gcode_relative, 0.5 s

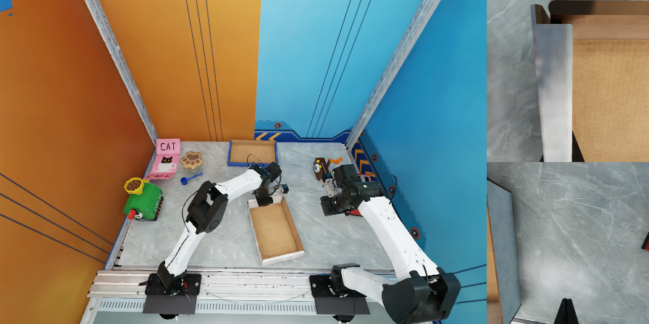R 236 -276 172, 29 5 -96, 19 -98 1, 0. L 332 -51 36, 5 -17 -98, -98 -21 -1, 8. Camera -123 40 882, 64 1 -77, 1 -100 0

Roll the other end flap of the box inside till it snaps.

T1 G91 G1 X0.8 Y-0.2 Z-0.1 A-0.2 B-0.2 C0.2 S0.0
T2 G91 G1 X0.1 Y-0.2 Z-0.5 A0.0 B0.0 C0.0 S0.0
